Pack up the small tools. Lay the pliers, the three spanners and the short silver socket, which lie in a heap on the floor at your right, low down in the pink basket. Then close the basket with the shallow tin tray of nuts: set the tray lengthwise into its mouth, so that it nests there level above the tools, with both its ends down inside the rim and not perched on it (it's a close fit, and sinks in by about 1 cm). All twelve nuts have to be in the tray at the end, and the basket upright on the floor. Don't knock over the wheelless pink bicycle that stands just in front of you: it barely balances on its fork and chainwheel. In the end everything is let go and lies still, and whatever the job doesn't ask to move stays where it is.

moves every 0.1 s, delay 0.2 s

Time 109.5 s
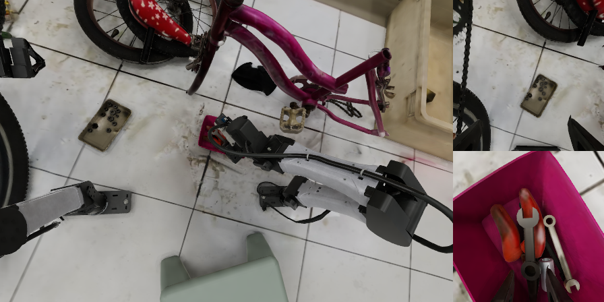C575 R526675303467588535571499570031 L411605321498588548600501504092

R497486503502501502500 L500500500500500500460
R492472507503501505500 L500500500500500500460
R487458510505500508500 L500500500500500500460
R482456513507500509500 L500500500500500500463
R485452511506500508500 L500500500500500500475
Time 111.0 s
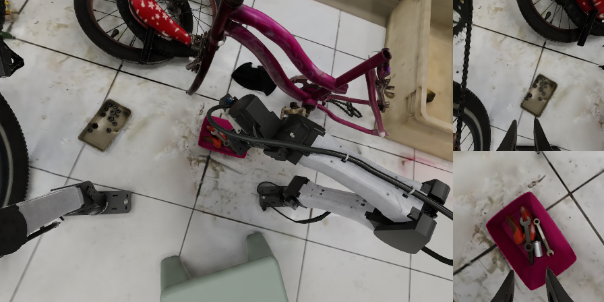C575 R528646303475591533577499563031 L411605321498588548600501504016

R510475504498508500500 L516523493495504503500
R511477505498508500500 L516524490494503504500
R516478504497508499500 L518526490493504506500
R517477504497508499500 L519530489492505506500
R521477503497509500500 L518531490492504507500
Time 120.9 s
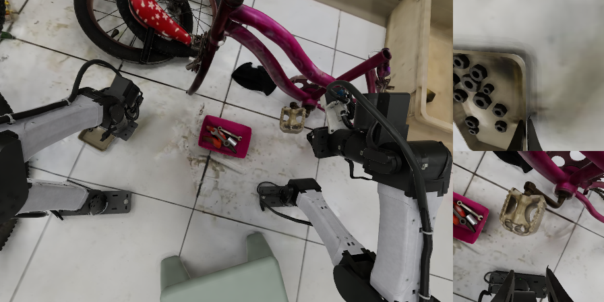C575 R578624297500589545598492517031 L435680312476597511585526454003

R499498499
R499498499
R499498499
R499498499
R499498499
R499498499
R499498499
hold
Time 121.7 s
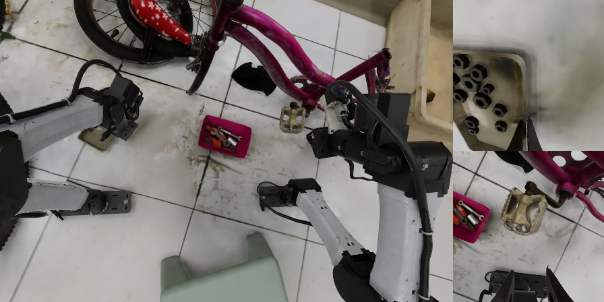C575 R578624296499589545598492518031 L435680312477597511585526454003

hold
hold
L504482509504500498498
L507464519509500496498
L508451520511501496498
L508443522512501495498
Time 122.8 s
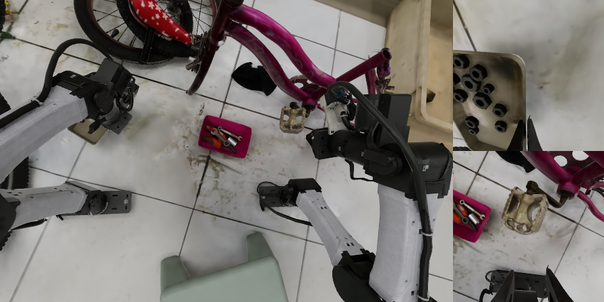C575 R578624296498590545598493518031 L437661313479597515581526448003

L545470497505520497498
L537477499505515497498
L537482497504514497498
L540486496503515498498
L536488496503513498498
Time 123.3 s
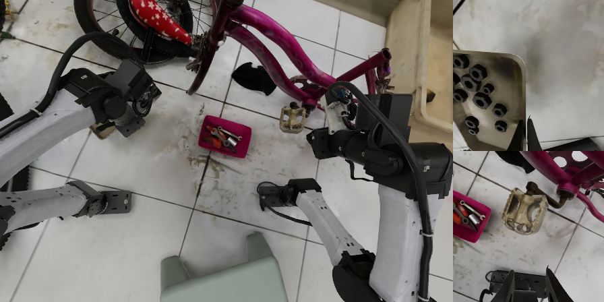C575 R578624296498589545598493518031 L452653310485597521566526429003

L537489496503513498498
L541489495503514498498
L537489497503513498498
L538489496502514497498
L542489495503515497498
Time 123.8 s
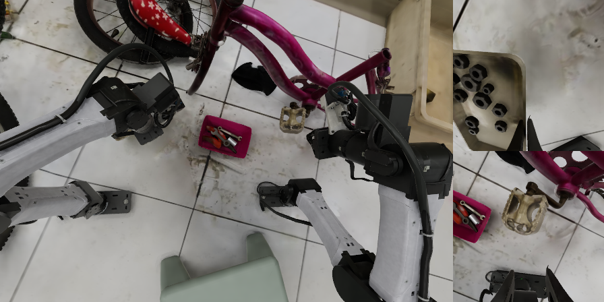C575 R578624296498589545598493518031 L466653306489597522550525417003

L539489496503514497498
L541490495502515497498
L543490495502516497498
L539490496502514496498
L541491494502515496498
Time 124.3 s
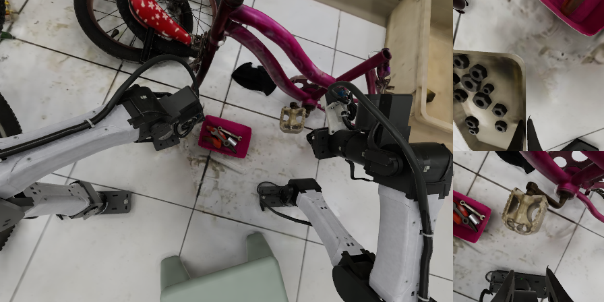C575 R578624296498589545598493518031 L479653303492597523533525409003

L544490493502516496498
L540490494502514496498
L541490494502515496498
L545488494502516495498
L542488495502515495498
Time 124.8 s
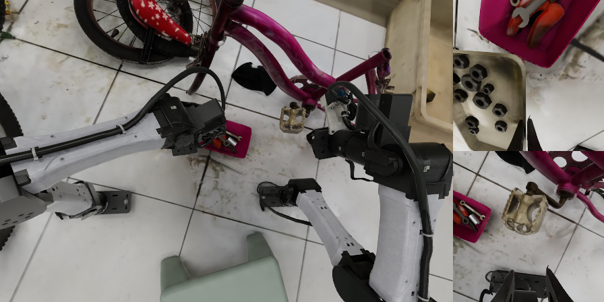C575 R578624296498589545598493518031 L492655300497597523516524404003

L544488493502516495498
L546488493502517495498
L543488493502515495498
L544491491501516495498
L544493492501516495498
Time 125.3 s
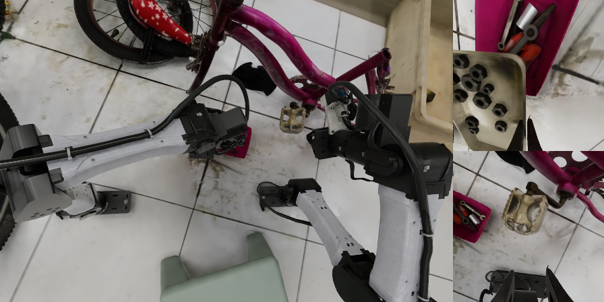C575 R578624296498589545598493518031 L507655298503597524497524403003

L541493492501515495498
L534498492501513495498
L529500494501510495498
L526500494501509495498
L524499495501507496498
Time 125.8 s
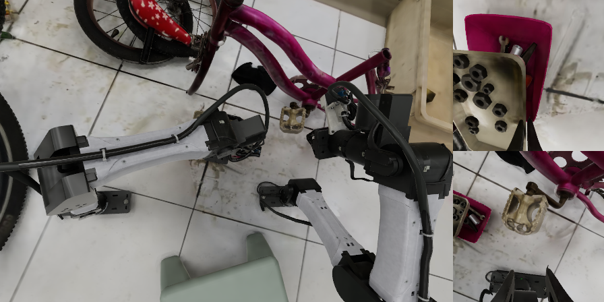C575 R578624296498589545598493518031 L518658296508597522482523404003

L520494495501506495498
L517494496501504495498
L514494497501503495498
L512498497501502496498
L511501496500502497498
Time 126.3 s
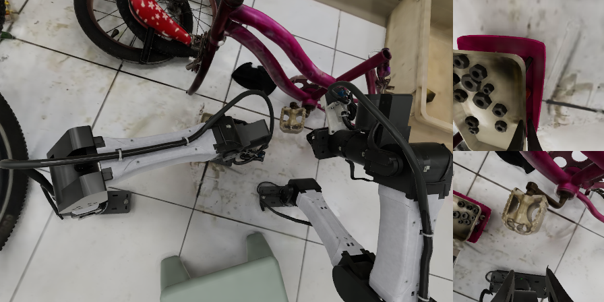C575 R578624296498589545598493518031 L522661296510597522478524405003

L508504495
L507505494
L506502494
L505500494
L505498494
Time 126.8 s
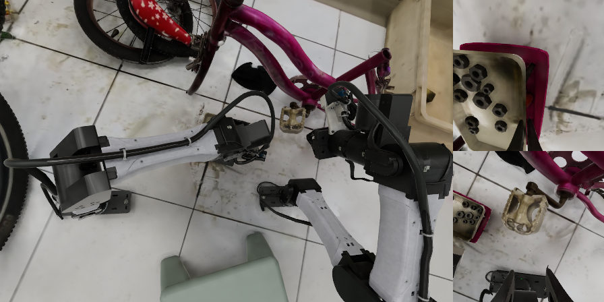C575 R578624296498589545598493518031 L524663296511597522478524406003

L505498494
L505498494
L506497494
L506497494
L506497495
L506497495
L506497495
L506497495
L506497495
L505497496
L504497498
L503497499
L502497500
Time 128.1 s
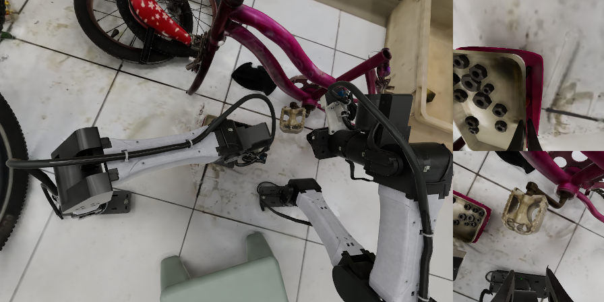C575 R578624296498589545598493518031 L524663295512597522477524406003

L502497500
L502497500
L502497500
L502497500
L502497500
L502497500
L502497500
L502497500
L502497500
L502501501
L502504501
L501508501499499499498
L498511501
L493515500498499502498
L489517501498498503498
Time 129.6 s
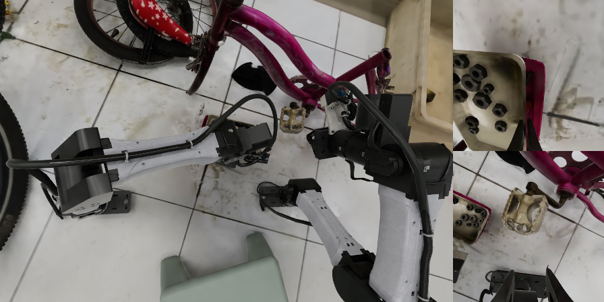C575 R578624296498589545598493518031 L527663295516596522477526406003

L487515502498498504498
L487512503499498505498
L489510503500499505498
L490510503500499507498
L489511504501499508498
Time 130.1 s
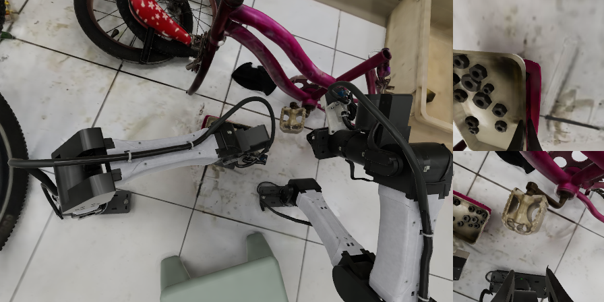C575 R578624296498589545598493518031 L526665294515597521477524406003

L491510505502498508498
L496505507503498506498
L497505506503498506498
L498505505503499505498
L499503504502499503498
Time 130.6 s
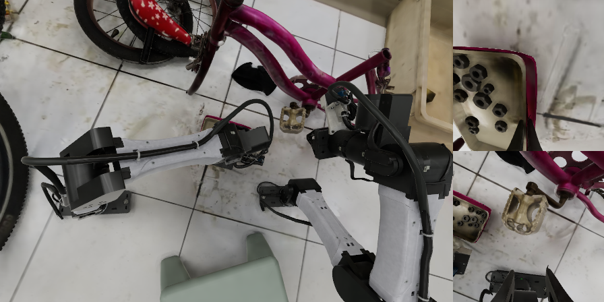C575 R578624296498589545598493518031 L523669295506598521475522406003

L499502503
L499502502
L499502502
L499502502
L499502502
L499502502
L499501502
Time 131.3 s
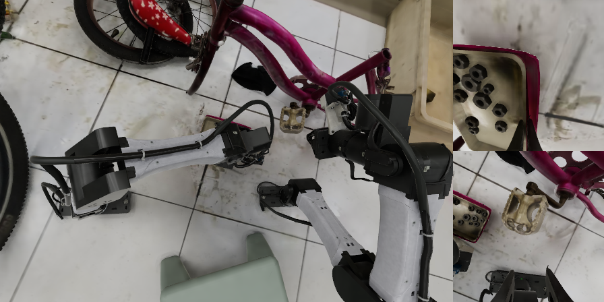C575 R578624296498589545598493518031 L523669295505597522475523406003

L499501501
L499501501
L499501501
L499502501
L499502501
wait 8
L499501501500500500514
L499501501500500500508
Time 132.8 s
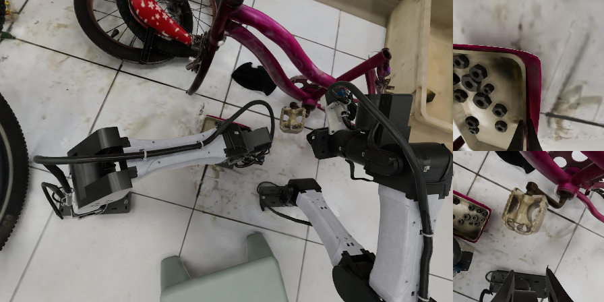C575 R578624296498589545598493518031 L523669295504597523475523406003

hold
hold
L500498499
L500498499
L500499498
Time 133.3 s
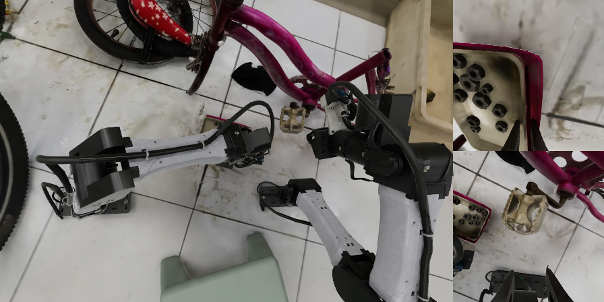C575 R578624296498589545598493518031 L523670296503597524475524406010

L506479499501500495500
L512459499502500491500
L512448497502500491500
L510442494502500490500
L502439491500495491500
L493440488498491493500
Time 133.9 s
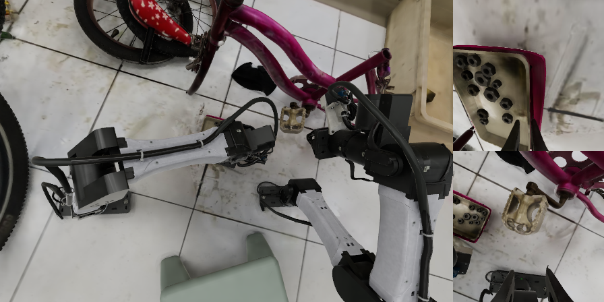C575 R578624296498589545598493518031 L525662296506597525475526406010

L480443486495486494500
L470447486493482494500
L464456489493480493520
L464464494493480492520
L464475496494482494510
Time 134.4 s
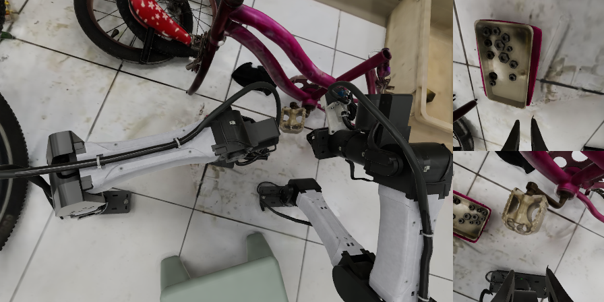C575 R578624296498589545598493518031 L516644291503598521489521403020

L458488499493482497500
L455497500492482498500
L460499500492484498500
L460498501493484497500
L458499500493484496500
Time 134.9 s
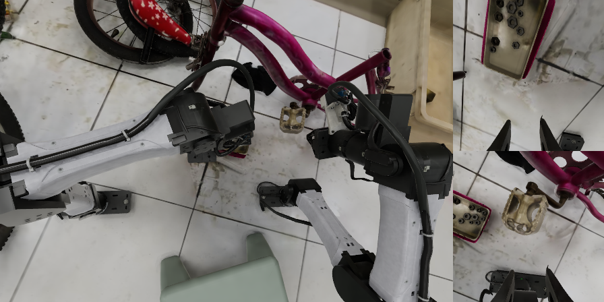C575 R578624296498589545598493518031 L501638292503599516512516402029

L463499500494485496500
L464498501494485495500
L465500501494485495500
L468501501494487496500
L472500500495489496500
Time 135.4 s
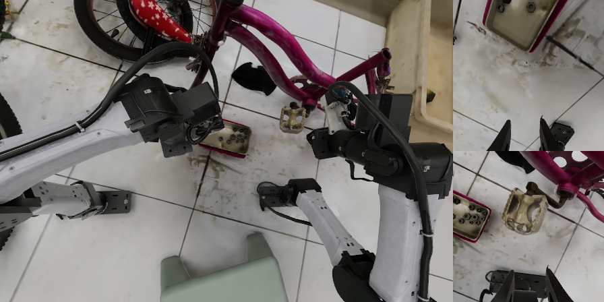C575 R578624296498589545598493518031 L484639295503599510533508406029

L476500499495490496500
L478501498495491497500
L481500497496493497500
L487500495497495497500
L489500495497497498500
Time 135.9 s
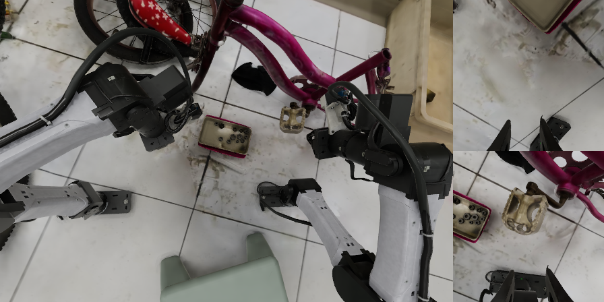C575 R578624296498589545598493518031 L476639297504600507544504410029

L489500495497498498500
L488501495497497498500
L487501495498498498500
L488500495498499498500
L488500496498499499500
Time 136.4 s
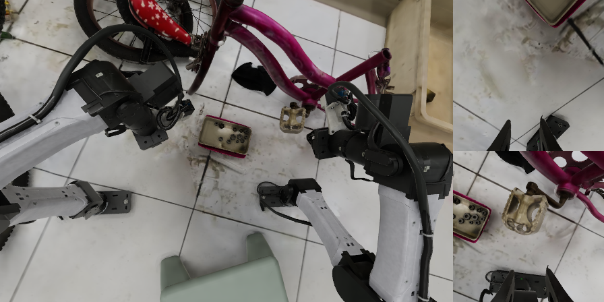C575 R578624296498589545598493518031 L472640297505600506548503412029

L491500495
L494500494
L495500494
L495500494
L495500493
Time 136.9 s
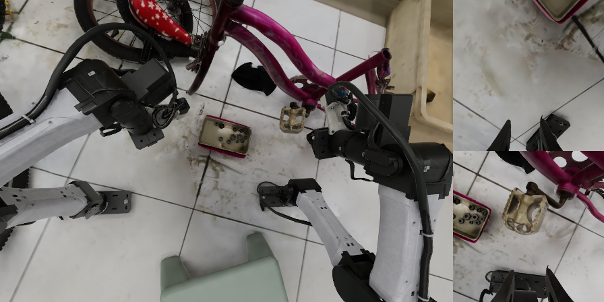C575 R578624296498589545598493518031 L471640297505600505549502413029

L495499494
L495499494
L495499494
L495499494
L495499494
L495499494
L497499495
L498500496
L499501498
L499501498
L499501498
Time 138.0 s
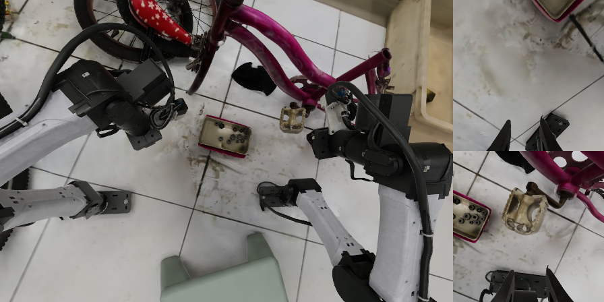C575 R578624296498589545598493518031 L470640296506600505549501413029

L499501499
L499501499
hold
hold
hold
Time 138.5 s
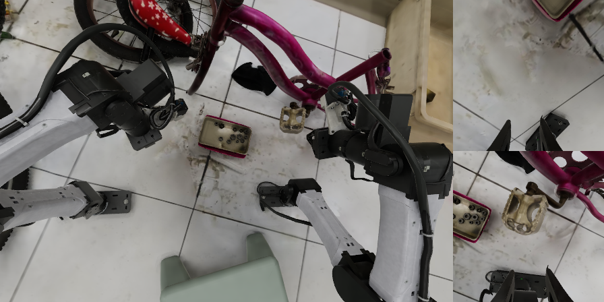C575 R578624296498589545598493518031 L470640296506600505549501413029

hold
hold
hold
hold
hold
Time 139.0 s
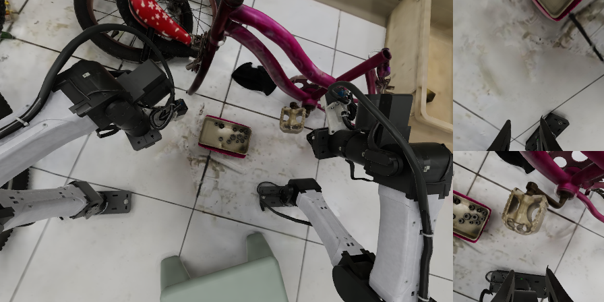C575 R578624296498589545598493518031 L470640296506600504549501413029

hold
hold
hold
hold
hold
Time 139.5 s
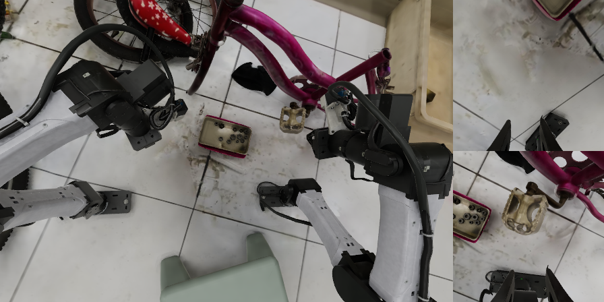C575 R578624296498589545598493518031 L470640296506600504549501413029

done
